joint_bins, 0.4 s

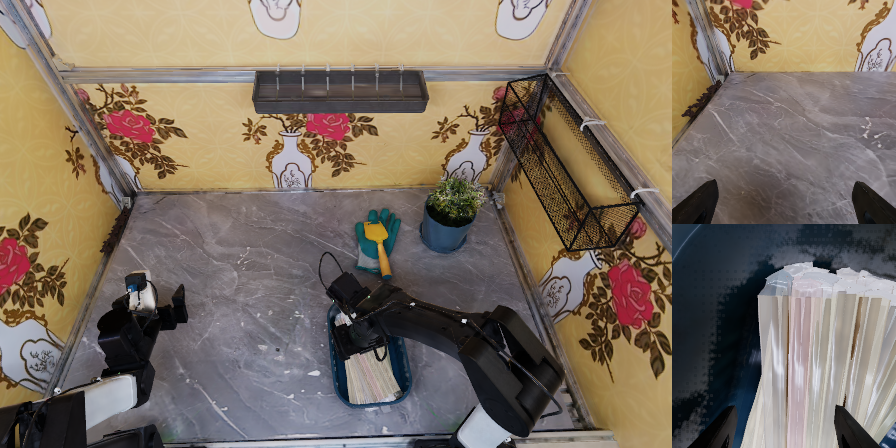R joints 43 93 55 -41 -2 21, 224 -95 36, 11 14 -98, 36 -93 -9, 65. L joints 9 72 9 47 5 4, 332 344 115, 96 7 -27, 6 -100 -3, 92. Camera -114 -39 882, 64 -2 -77, -3 -100 0

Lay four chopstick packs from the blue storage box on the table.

128 127 127 128 129 128 226 128 128 128 128 128 128 255
